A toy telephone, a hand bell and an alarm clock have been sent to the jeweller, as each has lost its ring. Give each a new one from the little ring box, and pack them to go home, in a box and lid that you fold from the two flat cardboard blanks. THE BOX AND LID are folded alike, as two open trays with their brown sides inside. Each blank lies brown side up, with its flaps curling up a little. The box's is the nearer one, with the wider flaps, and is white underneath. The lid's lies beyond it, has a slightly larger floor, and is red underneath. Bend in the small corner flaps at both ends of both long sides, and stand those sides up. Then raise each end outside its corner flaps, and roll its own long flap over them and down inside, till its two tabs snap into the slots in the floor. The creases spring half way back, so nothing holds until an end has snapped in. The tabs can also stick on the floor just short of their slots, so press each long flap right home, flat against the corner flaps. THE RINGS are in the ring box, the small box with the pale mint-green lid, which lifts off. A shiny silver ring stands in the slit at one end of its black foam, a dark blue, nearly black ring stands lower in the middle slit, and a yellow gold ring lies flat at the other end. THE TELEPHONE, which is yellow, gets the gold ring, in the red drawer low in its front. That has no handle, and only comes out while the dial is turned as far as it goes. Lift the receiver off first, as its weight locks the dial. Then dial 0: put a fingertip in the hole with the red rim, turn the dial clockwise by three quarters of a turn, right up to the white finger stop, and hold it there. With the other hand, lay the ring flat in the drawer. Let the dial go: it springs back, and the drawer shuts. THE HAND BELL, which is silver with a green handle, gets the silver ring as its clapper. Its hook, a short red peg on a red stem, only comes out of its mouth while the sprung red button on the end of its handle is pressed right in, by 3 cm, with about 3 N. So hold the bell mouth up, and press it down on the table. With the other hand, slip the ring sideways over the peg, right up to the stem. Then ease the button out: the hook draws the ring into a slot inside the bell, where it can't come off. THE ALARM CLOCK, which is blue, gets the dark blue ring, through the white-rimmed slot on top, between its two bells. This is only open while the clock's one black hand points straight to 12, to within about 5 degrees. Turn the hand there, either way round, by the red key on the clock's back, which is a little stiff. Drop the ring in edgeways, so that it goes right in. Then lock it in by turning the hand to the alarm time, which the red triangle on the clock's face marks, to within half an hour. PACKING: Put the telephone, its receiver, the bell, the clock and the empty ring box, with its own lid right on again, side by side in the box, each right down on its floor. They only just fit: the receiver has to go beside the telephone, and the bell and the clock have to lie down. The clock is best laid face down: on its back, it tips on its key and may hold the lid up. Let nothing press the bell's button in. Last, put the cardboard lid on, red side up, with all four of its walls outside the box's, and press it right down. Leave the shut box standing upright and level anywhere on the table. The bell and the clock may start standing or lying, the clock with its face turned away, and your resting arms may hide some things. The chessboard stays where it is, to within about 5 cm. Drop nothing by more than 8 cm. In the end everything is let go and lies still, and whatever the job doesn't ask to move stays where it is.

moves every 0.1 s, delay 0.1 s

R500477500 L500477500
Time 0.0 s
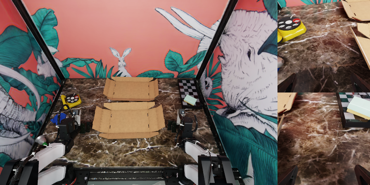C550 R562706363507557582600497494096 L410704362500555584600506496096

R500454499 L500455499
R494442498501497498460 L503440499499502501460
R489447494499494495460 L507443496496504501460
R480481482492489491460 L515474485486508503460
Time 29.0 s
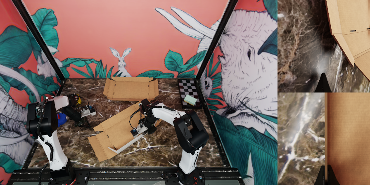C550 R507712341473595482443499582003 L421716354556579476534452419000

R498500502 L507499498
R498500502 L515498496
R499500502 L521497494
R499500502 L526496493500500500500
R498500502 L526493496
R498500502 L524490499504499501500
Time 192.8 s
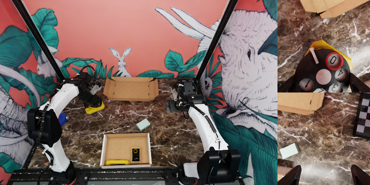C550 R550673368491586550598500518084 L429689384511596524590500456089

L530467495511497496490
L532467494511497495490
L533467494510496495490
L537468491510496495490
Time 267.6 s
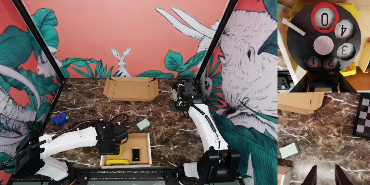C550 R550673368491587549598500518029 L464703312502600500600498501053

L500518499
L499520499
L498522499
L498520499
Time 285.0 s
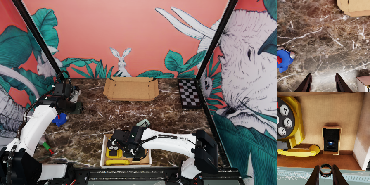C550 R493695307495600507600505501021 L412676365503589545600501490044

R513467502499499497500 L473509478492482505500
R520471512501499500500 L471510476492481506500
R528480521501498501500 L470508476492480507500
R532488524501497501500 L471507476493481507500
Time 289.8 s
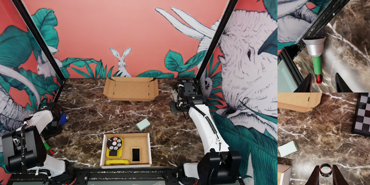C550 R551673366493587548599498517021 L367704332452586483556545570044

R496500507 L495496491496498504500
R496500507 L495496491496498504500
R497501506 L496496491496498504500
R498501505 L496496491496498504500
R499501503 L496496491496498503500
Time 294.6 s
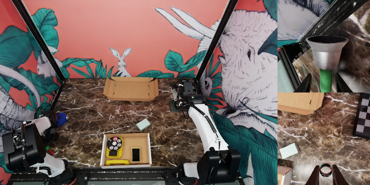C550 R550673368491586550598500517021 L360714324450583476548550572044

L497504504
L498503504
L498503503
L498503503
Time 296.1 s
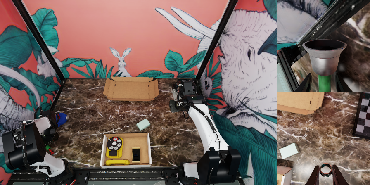C550 R550673368491586550598500517021 L359715325450583477549549572033

L501501500500500500477
L501500500500500500479
L500500500500500500479
L500500500500500500479
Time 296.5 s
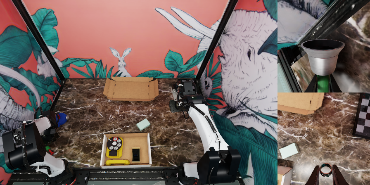C550 R550673368491586550598500517021 L359715325450583477549549572021

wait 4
L501487500
L501475500
L501454500
L499435502
L502427502503501500490
L508430497501502499490
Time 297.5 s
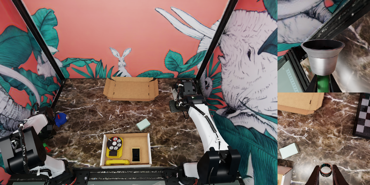C550 R550673368491586550598500517020 L359703326449583479549549572021

L522448496500507495490
L532462499502511493490
L542478505505516491490
L545486511508518490490
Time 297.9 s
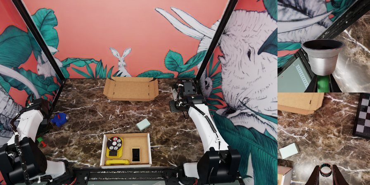C550 R550673368491586550598500517020 L363688328449585485555545570021

L535490510508514492490
L536495511508514491490
L539498512509515491490
L534498511508513492490
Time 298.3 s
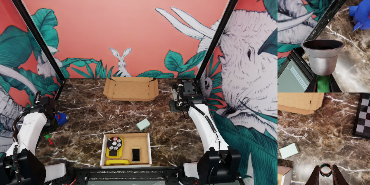C550 R550673368491586550598500517020 L373685331453588498567537564021

L536496513510514492490
L538495516511515491490
L533496514510513492490
L535495517511515491490
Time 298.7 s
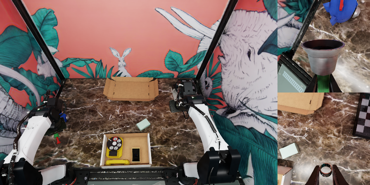C550 R550673368491586550598500517020 L385686335461591511580528553021

L538495519512517491490
L532495517510514492490
L534494518511516491490
L537493520512517490490
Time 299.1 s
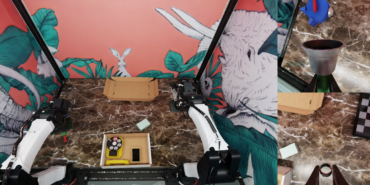C550 R550673368491586550598500517020 L395686338470593522589519542021

L544492523513521489490
L549491525514524488490
L549491526514524487490
L550491526514525487490
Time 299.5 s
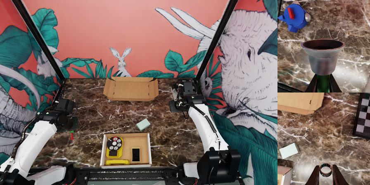C550 R550673368491586550598500517020 L406687343483593532597509524021

L551489526515525486490
L552487527515525486490
L553486527515525486490
L555485528516525485490
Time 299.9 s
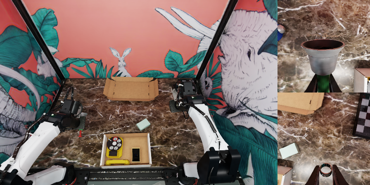C550 R550673368491586550598500517020 L417687347498592540600500505021

L544487524513519488490
L545487524513519487490
L548485525514520486490
L544485522513518487490
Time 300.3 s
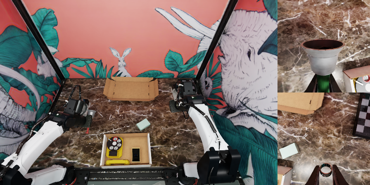C550 R550673368491586550598500517020 L429687353516587546598491484021

L547484522513519487490
L550482524514520486490
L545482522513518487490
L548481523514519486490
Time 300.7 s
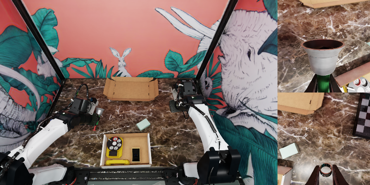C550 R550673368491586550598500517020 L440688357529583547594485469021

L551478523515520485490
L547478521514518486490
L550476521515519485490
L552473523517520484490
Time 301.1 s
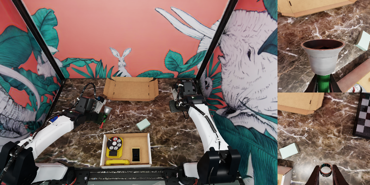C550 R550673368491586550598500517020 L450690361542579545587480455021

L550472522516519484490
L553469524517520484490
L556465526519520483490
L554462525519519483490
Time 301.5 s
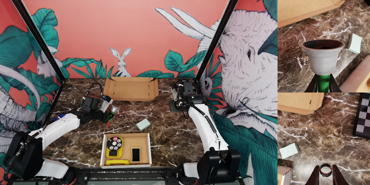C550 R550673368491586550598500517020 L460692365554573542578476443021

L556462524520520482490
L557462524520520482490
L554462522519519482490
L555462521519520482490
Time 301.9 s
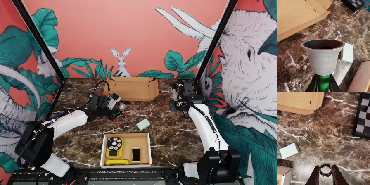C550 R550673368491586550598500517020 L473692371566564539567474430021

L556461521519521481490
L553461519519520482490
L554461518519520482490
L555461516520521482490
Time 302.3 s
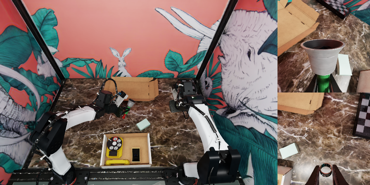C550 R550673368491586550598500517020 L485692377576555534554474420021

L553461516520520483490
L553462515520520483490
L553462513520520483490
L550462512520520483490
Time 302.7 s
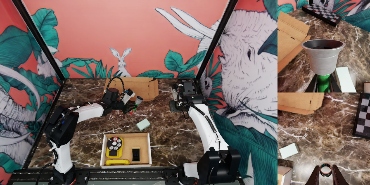C550 R550673368491586550598500517020 L498691382585545528541478411021

L551463511520520483490
L551464510520521483490
L548465509519520483490
L545470506518519484490
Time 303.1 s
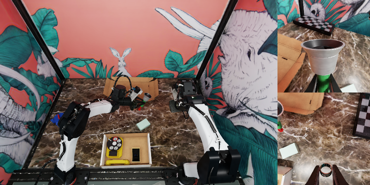C550 R550673368491586550598500517020 L511690389592534520527485405021

L541474504517519485490
L528482500515515487490
L514490495512512489490
L504494492510509491490
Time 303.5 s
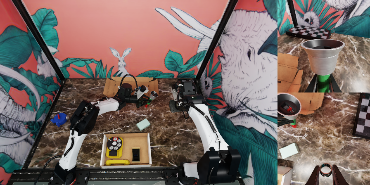C550 R550673368491586550598500517020 L520691392596526513515491402021

L501495492509508492490
L500497494508507493490
L502493494508507493490
L502491495508506493490
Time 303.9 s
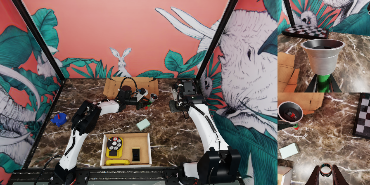C550 R550673368491586550598500517020 L521694391596524511513493401021

L501490496508506493490
L501491496507506494490
L500493496507506494490
L499494496506505494490
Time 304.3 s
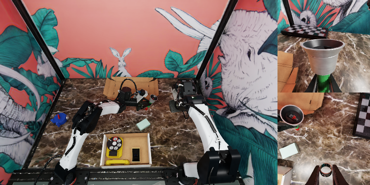C550 R550673368491586550598500517020 L520697390597523510512494401021

L499494496506505494490
L500490497506505494490
L501487497506505494490
L502484497507506494490
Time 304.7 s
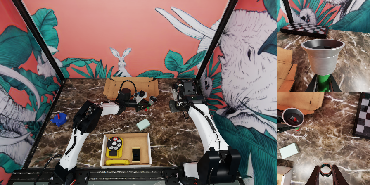C550 R550673368491586550598500517020 L520699390597524510512494401021

L502484497506506494490
L502485497506506494490
L502485498506505494490
L502485498506505494490
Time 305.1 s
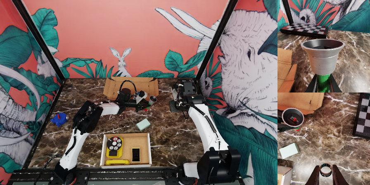C550 R550673368491586550598500517020 L520699390597523510511494401021

L502484498506505494490
L502484498506505494490
L502484498506505495490
L502484498506505495490
L502484498506505495490
L502484498506505494490
L502483498506505495490
L502483498506504495490
L502485499505504495490
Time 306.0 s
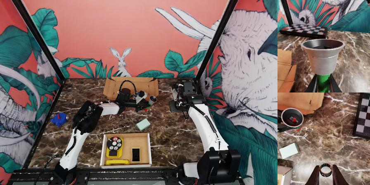C550 R550673368491586550598500517020 L520699390597522509510495401021

L502486499505504495490
L502486499505503495490
L502487499505503496490
L502487499505503496490
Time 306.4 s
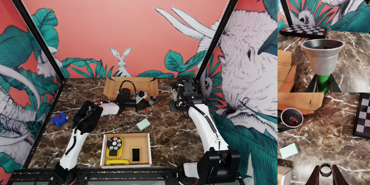C550 R550673368491586550598500517020 L520699390597522508510495401021

L502488499504503496490
L502488499504503496490
L502488499504503496490
L502488499504503496490
L502488499504503496490
L502489500504503496490
L501491500503502497490
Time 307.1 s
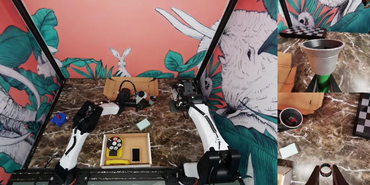C550 R550673368491586550598500517020 L520698389598521508509496400021

L501493501502501498490
L501495501
L501496501
L501496501
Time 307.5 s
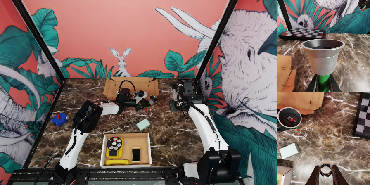C550 R550673368491586550598500517020 L520696389598519506507498400021

L501496502
L501496502
L501496502
L501497501
L501497501
L500497501
L500498501
L500497501
L500498501
L501497501
L500498501
L500498501
L500498501
L499503501
L498508501
L496513501
L495517500
L496514499
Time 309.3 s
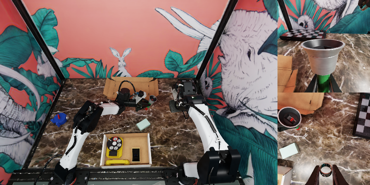C550 R550673368491586550598500517020 L520697390598518507507499400021

L496513497
L496513496
L496515496
L496516497
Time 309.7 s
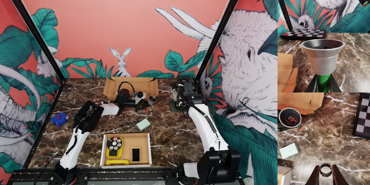C550 R550673368491586550598500517020 L519699390598517507507500400021

L496516497
L496516497
L496515496
L495517496
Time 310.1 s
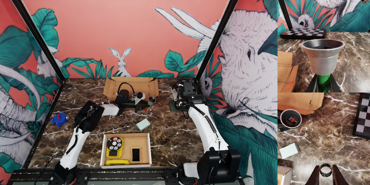C550 R550673368491586550598500517020 L518701390598516507507500400021

L495517496498500502490
L496517497497500503490
L496517497497499503490
L496517497496499503490
